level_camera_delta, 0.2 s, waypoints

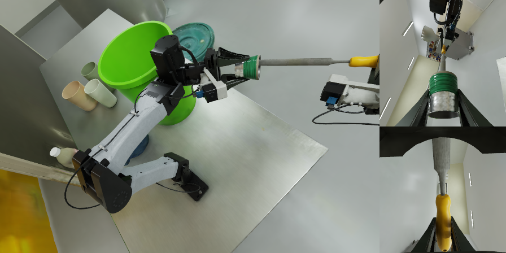R 266 385 286, 14 14 98, 6 -99 13, 26. L 12 376 342, 99 6 -10, -10 92 -37, 48. Camera 707, -29 84 46, 95 32 0

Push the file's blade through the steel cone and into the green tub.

R543503479500494502474 L493495507499495501457
